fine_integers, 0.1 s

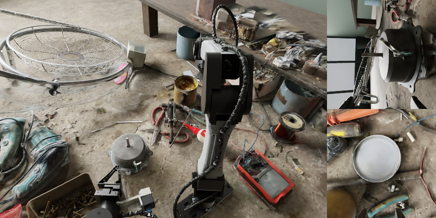R 273 -510 135, -4 -43 -90, -99 15 -3, 30. L 172 -38 118, 76 -63 -17, -19 4 -98, 63. Camera -117 3 702, 55 -38 -74, -57 -82 0
27295,-50995,13453,18161,-21204,4440,3040,17189,-3783,11787,-9769,18454,-16174,6251

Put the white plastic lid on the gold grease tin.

26147,-51349,13153,17780,-21117,3958,2954,17112,-3726,11025,-9669,18746,-15777,6243
